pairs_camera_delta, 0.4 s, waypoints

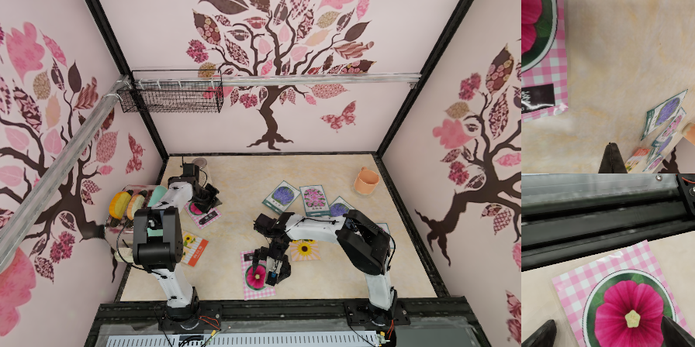R 20 364 808, -32 91 27, -94 -33 1, 89. L -171 120 945, 45 31 84, 55 -84 1, 0. Camera 881, -1 -65 -76

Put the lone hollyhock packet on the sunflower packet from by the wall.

R: position x=-29 y=+13 z=-3 rotation rx=-0.1 ry=+4.8 rz=+5.4 grip=+1
